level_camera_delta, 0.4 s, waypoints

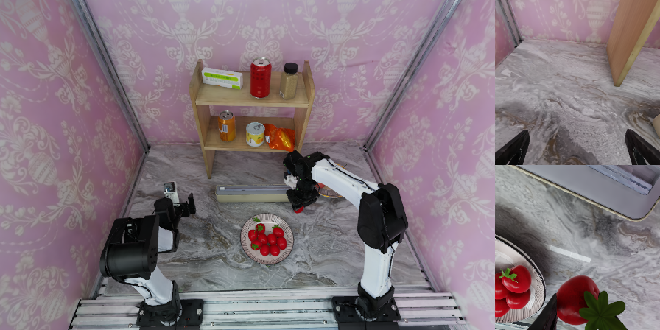R 198 784 462, 1 100 -2, 92 0 38, 37. L -270 804 515, -4 36 93, 100 -5 6, 94. Camera 885, 0 76 65, 100 0 0

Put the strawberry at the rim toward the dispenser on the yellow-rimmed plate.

R629487601502544501495 L500500500
